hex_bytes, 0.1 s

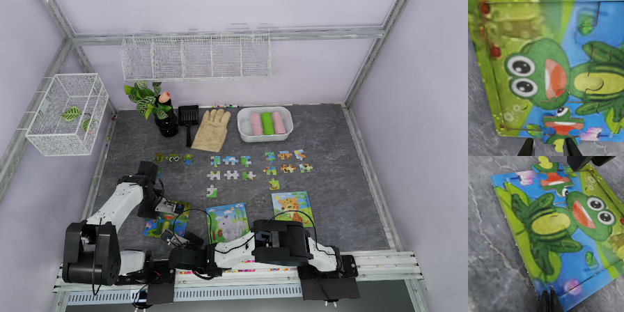R -200 952 245, -58 60 56, 55 -22 81, 0. L -285 921 343, 0 100 6, -16 6 -99, 23. Camera 970, 0 85 53, 100 0 0

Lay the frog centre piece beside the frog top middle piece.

800800800800800800FFF8027F781A800800800BFA
